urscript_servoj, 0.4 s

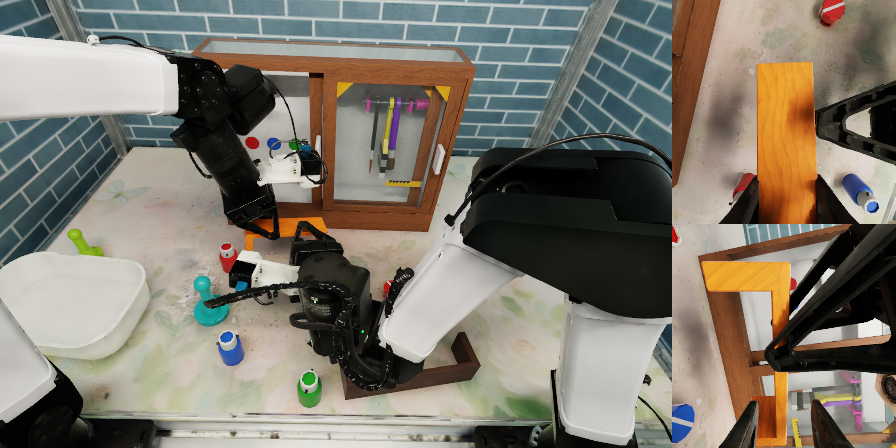R joints 70 111 36 70 53 -76, 267 31 138, 96 28 -6, 10 -14 98, 37. L joints -31 97 80 -59 16 40, 281 83 148, 5 -34 -94, -96 -28 6, 39. Camera -118 -12 522, 74 -2 -68, 1 -100 3
servoj([1.2149, 1.9419, 0.6214, 1.2192, 0.9263, -1.3259]) # right
rq_move(153) # right
servoj([-0.5347, 1.6961, 1.3878, -1.0302, 0.2740, 0.6976]) # left
rq_move(148) # left

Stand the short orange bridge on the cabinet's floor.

servoj([1.1800, 1.9611, 0.6462, 1.1937, 0.8970, -1.3128]) # right
rq_move(151) # right
rq_move(255) # left
